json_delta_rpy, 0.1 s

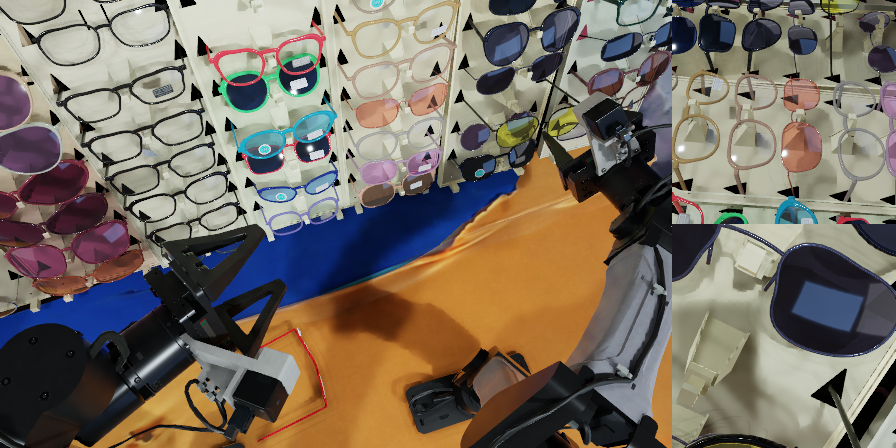R 289 -418 257, 96 7 -27, 18 -89 42, 61. L 179 10 373, 44 -89 -16, -39 -3 -92, 80. Camera 47 -21 801, 34 -10 -94, -28 -96 0

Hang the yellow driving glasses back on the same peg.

{"right": {"position": {"x": 1.5, "y": -0.1, "z": -1.2}, "grip": 0.59}}
